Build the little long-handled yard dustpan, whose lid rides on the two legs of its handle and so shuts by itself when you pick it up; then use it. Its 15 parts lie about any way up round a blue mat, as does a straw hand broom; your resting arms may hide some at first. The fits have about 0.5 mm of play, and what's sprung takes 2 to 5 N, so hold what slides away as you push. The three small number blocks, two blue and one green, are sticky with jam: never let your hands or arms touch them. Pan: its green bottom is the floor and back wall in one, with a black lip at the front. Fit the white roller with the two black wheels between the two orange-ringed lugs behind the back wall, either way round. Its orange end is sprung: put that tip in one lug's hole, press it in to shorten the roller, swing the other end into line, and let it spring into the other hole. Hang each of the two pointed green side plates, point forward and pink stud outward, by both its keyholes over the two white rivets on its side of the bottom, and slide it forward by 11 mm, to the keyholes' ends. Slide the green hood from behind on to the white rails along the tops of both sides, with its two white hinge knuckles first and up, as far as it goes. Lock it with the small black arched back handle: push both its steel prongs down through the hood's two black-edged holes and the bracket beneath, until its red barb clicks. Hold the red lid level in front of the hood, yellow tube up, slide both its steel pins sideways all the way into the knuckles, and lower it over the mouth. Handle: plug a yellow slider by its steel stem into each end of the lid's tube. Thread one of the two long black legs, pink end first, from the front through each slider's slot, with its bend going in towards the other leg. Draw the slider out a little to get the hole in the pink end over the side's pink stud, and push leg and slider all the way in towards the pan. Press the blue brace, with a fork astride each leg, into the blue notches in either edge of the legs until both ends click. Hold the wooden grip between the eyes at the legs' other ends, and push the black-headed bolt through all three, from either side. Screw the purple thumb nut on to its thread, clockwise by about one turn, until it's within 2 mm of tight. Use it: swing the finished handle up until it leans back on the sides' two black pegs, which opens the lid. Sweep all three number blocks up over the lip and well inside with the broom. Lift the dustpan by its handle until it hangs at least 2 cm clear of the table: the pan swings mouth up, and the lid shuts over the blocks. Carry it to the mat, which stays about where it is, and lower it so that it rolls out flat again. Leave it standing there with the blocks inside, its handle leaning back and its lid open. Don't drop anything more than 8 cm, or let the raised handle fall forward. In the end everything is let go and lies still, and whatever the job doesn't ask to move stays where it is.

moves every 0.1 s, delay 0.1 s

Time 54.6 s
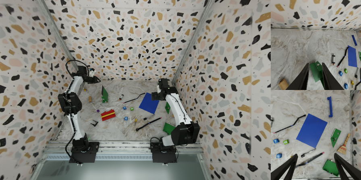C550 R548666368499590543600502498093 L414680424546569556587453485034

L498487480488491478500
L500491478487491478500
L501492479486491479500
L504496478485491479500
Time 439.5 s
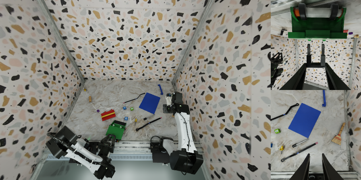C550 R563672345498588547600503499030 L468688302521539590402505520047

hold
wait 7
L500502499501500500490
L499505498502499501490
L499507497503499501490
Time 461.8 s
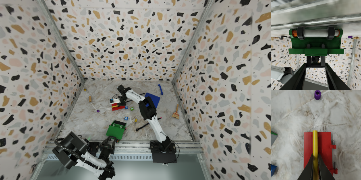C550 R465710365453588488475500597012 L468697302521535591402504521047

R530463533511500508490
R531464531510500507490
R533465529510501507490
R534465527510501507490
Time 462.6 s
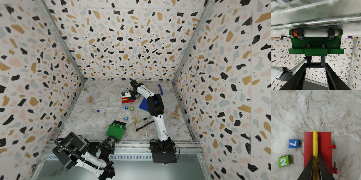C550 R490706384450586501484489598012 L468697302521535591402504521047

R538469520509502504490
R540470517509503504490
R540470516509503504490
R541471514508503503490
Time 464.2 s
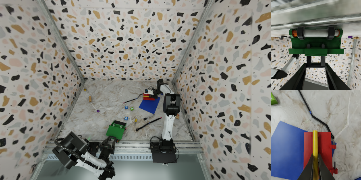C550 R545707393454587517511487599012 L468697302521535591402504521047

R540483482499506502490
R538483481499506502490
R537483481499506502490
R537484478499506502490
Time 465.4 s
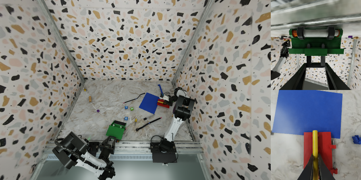C550 R579710376456588517536501593012 L468697302521535591402504521047

R508483483500502503490
R507482486500502503490
R504482488500501503490
R501482490
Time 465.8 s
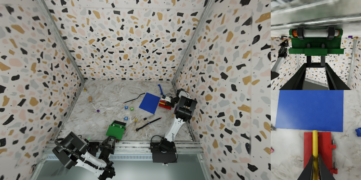C550 R583711372456588516540503592012 L468697302521535591402504521047

R501482489501501503490
R502483489
R503483488501502503490
R502482490
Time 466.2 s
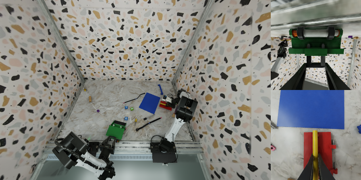C550 R584711371455588516541504591012 L468697302521535591402504521047

R499482492
R497481494
R496481495
R496481495
R496481495
R496482495
R496482495
R496482495
R496482495
R496482495
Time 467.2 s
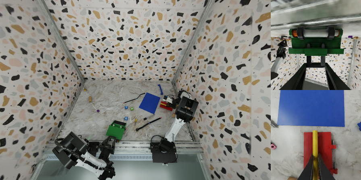C550 R585711370455588517542505591012 L468697302521535591402504521047

R497484495
R498490496
R499497497
R500501498
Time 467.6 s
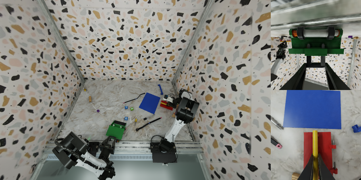C550 R584706369454587518542503591012 L468697302521535591402504521047

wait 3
R500506499
R500510500
R500510500
R501511502
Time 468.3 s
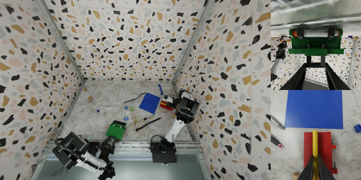C550 R584707368453587517542504591012 L468697302521535591402504521047

R502513503
R502515503501500499490
R502516503
R502516504
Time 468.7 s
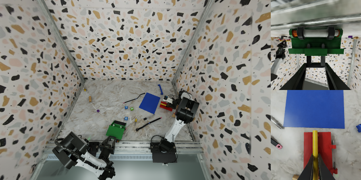C550 R584708368453587518542504591012 L468697302521535591402504521047

R502517504
R502515504
R502514503
R501513503
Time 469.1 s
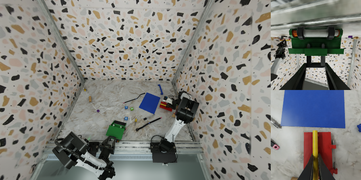C550 R584710368454587519542502591012 L468697302521535591402504521047

R501513502
R501512501
R501512501
R501513501
R501512501
R500512501
R500513501
R500513501
R501512501
R501512501
R501512501
R501512501
R501512501
R501512501
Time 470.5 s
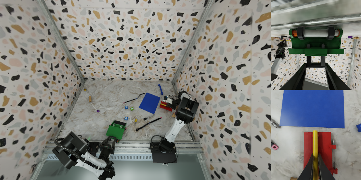C550 R584710368454587519542502591012 L468697302521535591402504521047

R501511501
R501506501
R500502501
hold
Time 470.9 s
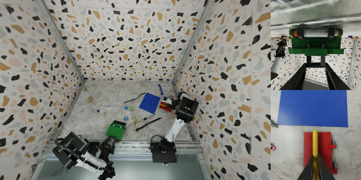C550 R584713368453587518542503591012 L468697302521535591402504521047

hold
R500501500501500500519
R500501500501500500519
R500500500500500500516
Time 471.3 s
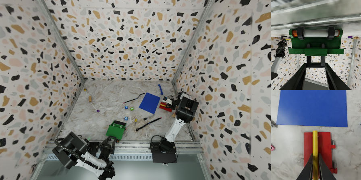C550 R584713369454587518542503591022 L468697302521535591402504521047

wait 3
R503494499
R505490498
R508485497
R509481497
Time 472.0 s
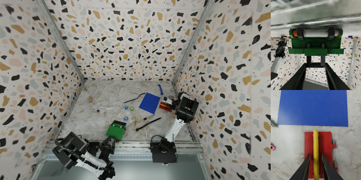C550 R585713368453586518542503591030 L468697302521535591402504521047

R506484499498504499512
R501488499495507499512
R499491500492511499506
R499491501491513498500
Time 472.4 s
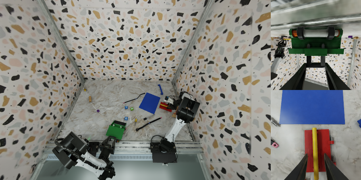C550 R586711368453586518545506589041 L468697302521535591402504521047

R500491502490515497500
R500492502490515497500
R500492503490515496500
R501492503490516496500
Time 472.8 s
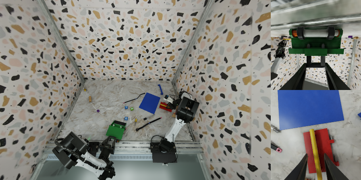C550 R584710369454587516557515581041 L468697302521535591402504521047

R501492503490516496500
R502492503490517495500
R502492503490517495500
R502492503490517495500
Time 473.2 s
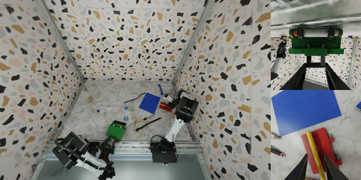C550 R583710370456589515568522570041 L468697302521535591402504521047

R502491504490517495500
R502491504490518494500
R502492504491518494500
R502493503491519494500
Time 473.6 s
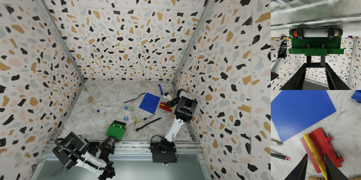C550 R582709372459591513578527556041 L468697302521535591402504521047

R502492503491519494500
R503491505492519494500
R502490506492520494500
R503490506492520493500
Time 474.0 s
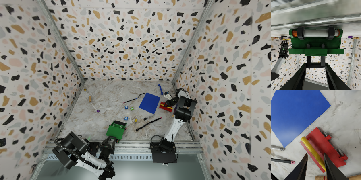C550 R581709373462592510587531538041 L468697302521535591402504521047

R502491505493520493500
R503491505493520493500
R503491505494520493500
R504490506494520493500
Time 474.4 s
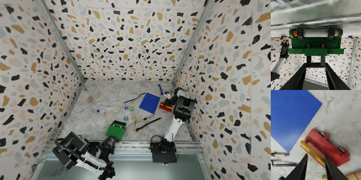C550 R579709375466594508593532519041 L468697302521535591402504521047

R504489507495520493500
R504488508495519493500
R503489507495519493500
R503489507496519492500
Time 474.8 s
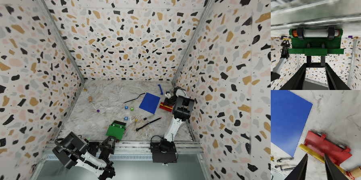C550 R579708377470595507595531499041 L468697302521535591402504521048

R502491506496520492500
R503490506496520492500
R504489507497520492500
R504488507497520492500
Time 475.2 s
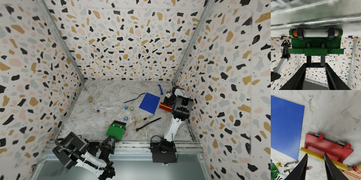C550 R578709379473596506594527480041 L468697302521535591402504521048

R504488507497520492500
R504488507497519492500
R505488506498519492500
R505489505498519492500
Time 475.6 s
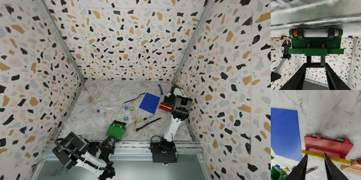C550 R578708381477597505590523462041 L468697302521535591402504521048

R506489504497520492500
R506489503497520491500
R506488503497520491500
R506489502497520490500
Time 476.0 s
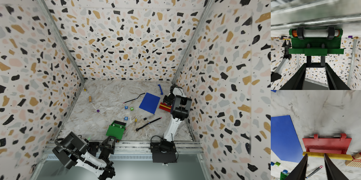C550 R578708381481598503582518445041 L468697302521535591402504521048

R506489502497521490500
R506488501497522490500
R507488501497523489500
R507488501497523489500
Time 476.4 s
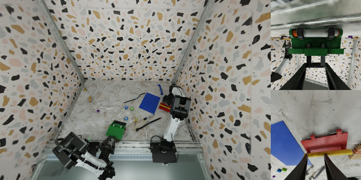C550 R579709382485599501572512431041 L468697302521535591402504521048

R507488503499517490500
R507488504501511492500
R507489504502506493500
R507490504502503493500
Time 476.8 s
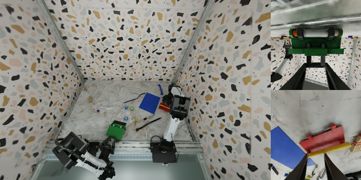C550 R579709382489599499558505419041 L468697302521535591402504521048

R507490505503501493500
R507490505503501494500
R506490505503500494500
R506490505503500494500
R506489505503500494500
R506489505503500494500
R506490505503500494500
R506489505503500494500
R506489505503500494500
R506489504502507492500
R507488503500514490500
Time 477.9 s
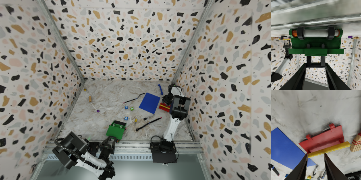C550 R580709382490599499557505418041 L468697302521535591402504521048

R507487502500520489500
R507486502499523488500
R508486501500526487500
R508485501500527486500
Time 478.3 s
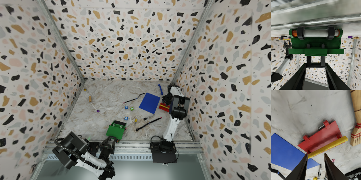C550 R580709381493600497545500410041 L468697302521535591402504521048

R508486501500527485500
R509485501501527485500
R510484501502528485500
R510484501502528485500
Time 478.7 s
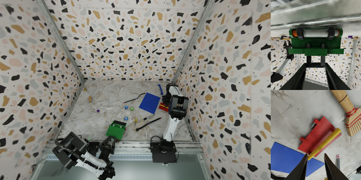C550 R582708381501600494518494402041 L468697302521535591402504521048

R510483501502528484500
R510482502503528483500
R510483501504527483500
R510484500504527483500
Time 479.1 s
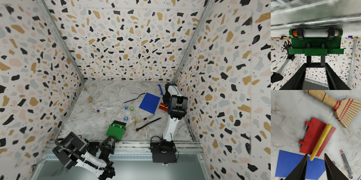C550 R584707381507599492491493401041 L468697302521535591402504521048

R511484500504525484500
R511483500504523485500
R511483501504519486500
R510484501504516487500
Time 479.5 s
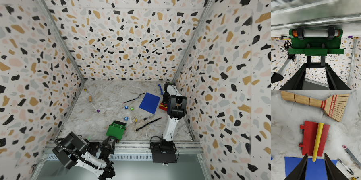C550 R586705380514599490468495405041 L468697302521535591402504521048

R509486501503510488500
R508487502503506490500
R509487502503503491500
R509487502502501491500
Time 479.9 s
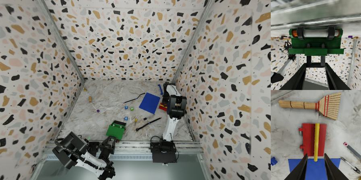C550 R586705380516598490458497409041 L468697302521535591402504521048

R509487502502501492500
R509487502502500492500
R508488502502500492500
R508488502502500492500
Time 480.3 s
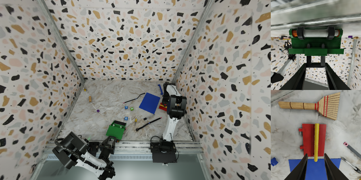C550 R586705379517598489457498410041 L468697302521535591402504521048

R508487502502500492500
R508487502502500492500
R508488502502500492500
R508487502502500492500
R508488502502499492500
R508488502502499492500
R508488502502499492500
R508488502502499492500
R508488502502499492500
R507488502502500493500
R506489502502500495500
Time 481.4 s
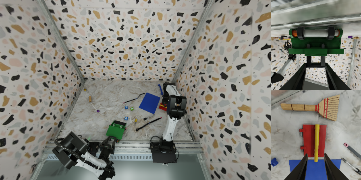C550 R587704380520597489458499409041 L468697302521535591402504521048

R505490502502500497500
R504492501
R503493501
R503494501
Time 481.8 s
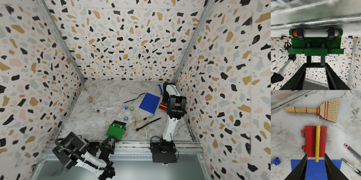C550 R588703380522597490458500409041 L468697302521535591402504521048

R503494501
R503494501
R503494501
R503494501
R503494501
R503494501
R502495501
R502496500
R501498500
hold
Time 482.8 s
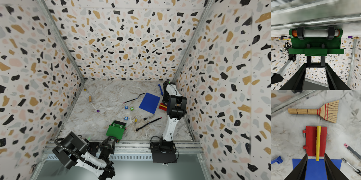C550 R588701380523597491458502409041 L468697302521535591402504521048

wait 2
R500506498500502499500
R500511495500503499500
R500517493500504499500
R499521492500505500500
R500522495501504500500
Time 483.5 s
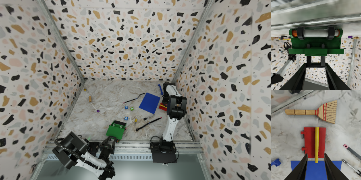C550 R588703378523597490456501410041 L468697302521535591402504521048

R502520498
R502518500
R502513501
R502513501
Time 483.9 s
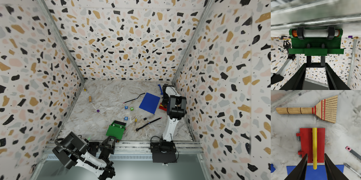C550 R588708377523597490454501411041 L468697302521535591402504521048

R502514499
R502516498
R503517497
R503516498
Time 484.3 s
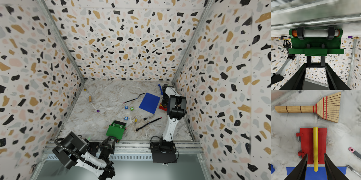C550 R589709378524597491454503411041 L468697302521535591402504521048

R503514498
R502512497
R502512496
R502512495
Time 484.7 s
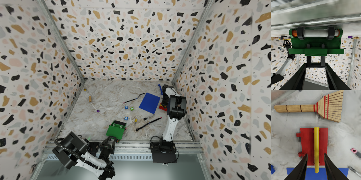C550 R589710378524597492454504411041 L468697302521535591402504521048

R502511496
R502511496
R502511496
R502511496
R502511496
R502511496
R501510496
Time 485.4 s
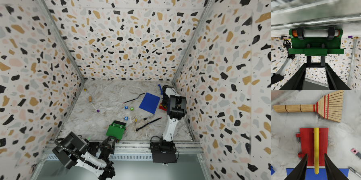C550 R589711378524597492454504411041 L468697302521535591402504521048

R500508497
R500506498
R500505499
R500505499
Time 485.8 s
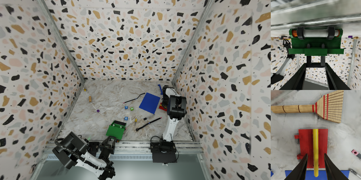C550 R589712377524597492454504411041 L468697302521535591402504521048

R499505499
R499505499
R499505499
R499505499
R499505498
R499505499
R499505499
R499505499
R499504499
R499504499
R499503499
R499503499
R500503499
R500503499
R499503499
R499503499
R499503499
R499503499
R499503499
R499502499
hold
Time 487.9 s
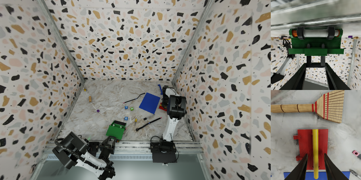C550 R589713377524597491454503411041 L468697302521535591402504521048

hold
hold
R500500499499499500460
R500500499499500500460
R500500499499500500482
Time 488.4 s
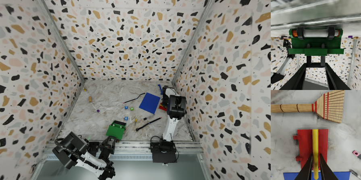C550 R589713377524597491454503411015 L468697302521535591402504521048

R499500500500500500489
R500500500500500500489
R500500500500500500489
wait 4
R499493500
R499485500
R500478500
R500471500
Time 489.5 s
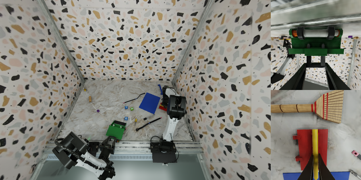C550 R589713377523597490454502411012 L468697302521535591402504521048

R493474504500494501490
R486479505500489502490
R480483506500483502490
R474485508501479503490
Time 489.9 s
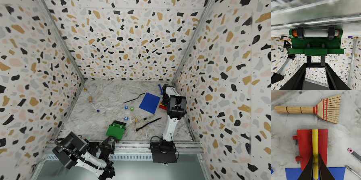C550 R588709378523597489457500410012 L468697302521535591402504521048

R469484510501476504490
R468484511502474505490
R466483512503473505490
R465482512503473505490
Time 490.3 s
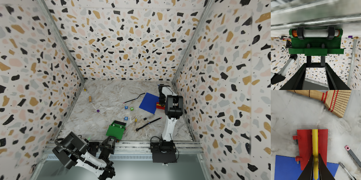C550 R578710380523597491479496402012 L468697302521535591402504521048

R464481513504472505490
R464480513505472506490
R464479514505472506490
R464479513506472506490
